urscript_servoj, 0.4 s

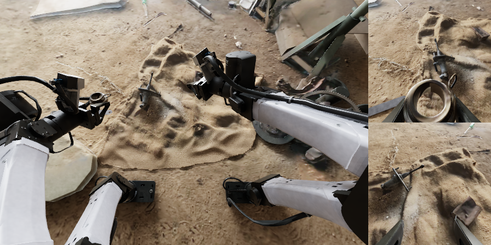R joints 21 88 48 9 -22 -13, 385 -17 184, 61 63 -47, 72 -69 1, 60. L joints 41 60 40 -32 48 44, 274 307 205, 81 -27 -52, -33 -95 -2, 56. Camera 48 21 589, 38 1 -93, 1 -100 0
servoj([0.3636, 1.5406, 0.8412, 0.1505, -0.3754, -0.2352]) # right
rq_move(87) # right
servoj([0.7201, 1.0426, 0.7024, -0.5564, 0.8309, 0.7614]) # left
rq_move(101) # left

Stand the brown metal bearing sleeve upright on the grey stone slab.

servoj([0.5348, 1.7362, 0.9059, 0.1924, 0.3506, 0.2498]) # right
rq_move(52) # right
servoj([1.0510, 1.0251, 0.5981, -0.3055, 0.5844, 0.4526]) # left
rq_move(131) # left
